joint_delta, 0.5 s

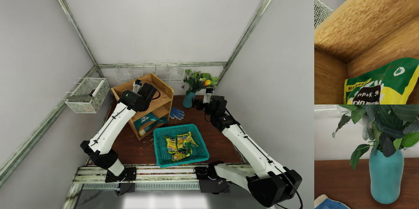R joints 13 70 64 -13 8 8, 405 -245 310, 94 5 -34, 2 -100 -9, 89. L joints -40 98 120 -84 -61 -18, 360 226 384, 70 57 -43, 26 -77 -59, 79. Camera -40 57 789, 65 0 -76, -1 -100 -1

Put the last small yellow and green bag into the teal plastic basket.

L533524513499541494501
